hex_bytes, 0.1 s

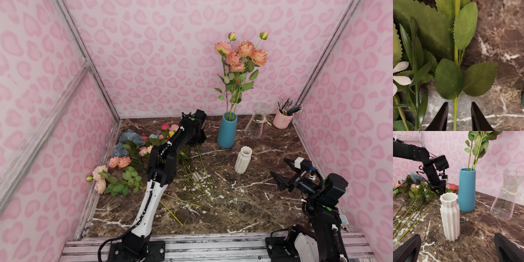R 334 672 356, -63 9 77, 77 0 64, 91. L -5 834 595, 9 96 26, 95 -16 27, 29. Camera 876, -1 77 63, 100 1 0

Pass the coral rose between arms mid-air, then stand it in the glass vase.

8008008008008008000037FE7FA80E8037F97FFAC2
